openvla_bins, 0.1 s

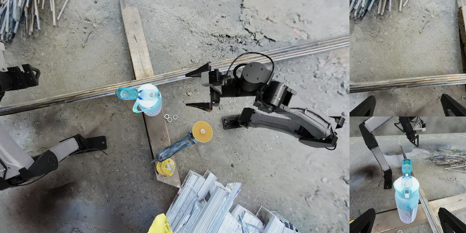R 47 -84 576, -98 2 18, 0 -99 12, 91. L -513 -142 623, -11 -41 90, 98 -17 4, 92. Camera 972, 5 -8 -100

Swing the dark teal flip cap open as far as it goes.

done
